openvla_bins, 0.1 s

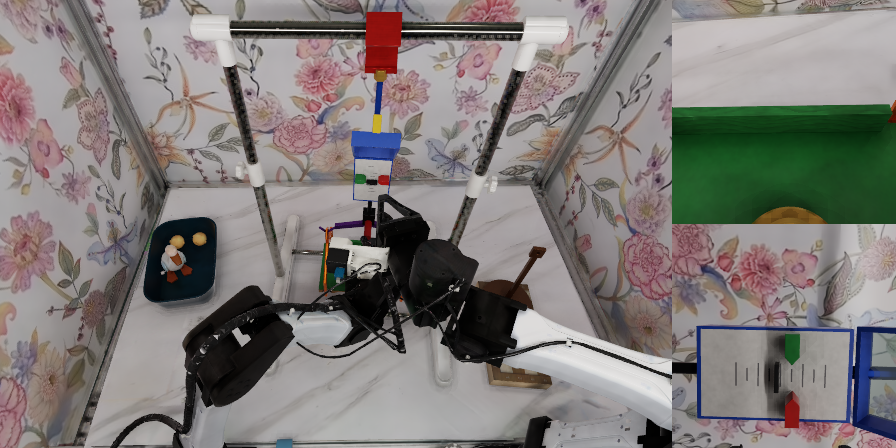R 78 -21 650, -26 -74 63, -2 -64 -77, 40. L 78 100 926, 9 -41 91, 100 6 -7, 38. Camera 887, 0 -64 -77

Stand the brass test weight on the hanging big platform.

128 128 128 128 128 128 106 128 128 128 128 128 128 0
